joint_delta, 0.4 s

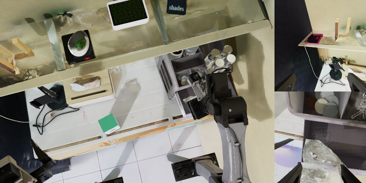R joints -7 81 99 -95 -4 -18, 251 -238 233, 23 5 -97, 20 -98 -1, 63. L joints 27 63 120 -69 6 10, 210 310 498, 91 36 -22, 33 -93 -15, 92. Camera 161 15 1096, 21 -5 -98, -24 -97 0

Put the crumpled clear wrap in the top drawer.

R420459489535469465496
